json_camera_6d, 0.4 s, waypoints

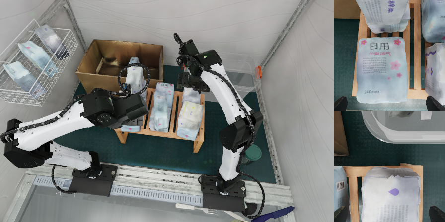R 115 -106 798, 4 19 98, 99 13 -6, 91. L -150 14 701, 2 -4 100, 100 8 -2, 91. Camera 879, 3 -53 -85
{"right": {"position": [0.115, -0.106, 0.798], "rotation": [0.143, -0.973, 0.184, 0.989, 0.134, -0.064], "gripper": 0.091}, "left": {"position": [-0.150, 0.014, 0.701], "rotation": [0.082, -0.996, -0.045, 0.996, 0.083, -0.018], "gripper": 0.091}}

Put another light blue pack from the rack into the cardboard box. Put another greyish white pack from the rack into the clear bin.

{"right": {"position": [0.118, -0.097, 0.782], "rotation": [0.175, -0.965, 0.193, 0.983, 0.161, -0.085], "gripper": 0.092}, "left": {"position": [-0.156, 0.023, 0.704], "rotation": [0.048, -0.997, -0.056, 0.999, 0.048, 0.009], "gripper": 0.092}}
